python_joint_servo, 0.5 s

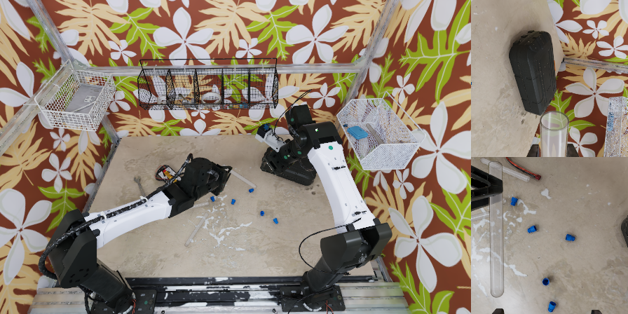R joints 12 92 108 -80 -21 -28, 336 -174 293, 32 44 -84, 72 -69 -8, 53. L joints -45 92 67 2 -7 -92, 362 -40 222, 71 -57 -41, 31 -27 91, 14. Camera -124 -64 874, 65 0 -76, -2 -100 -1
right.servo_j([0.204, 1.608, 1.893, -1.392, -0.368, -0.493])
right.gripper.move(0.053)
left.servo_j([-0.789, 1.612, 1.162, 0.032, -0.122, -1.603])
left.gripper.move(0.014)

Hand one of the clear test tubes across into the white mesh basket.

right.servo_j([0.303, 1.568, 1.714, -1.285, -0.474, -0.378])
left.servo_j([-0.787, 1.591, 1.165, 0.070, -0.122, -1.596])
left.gripper.move(0.000)
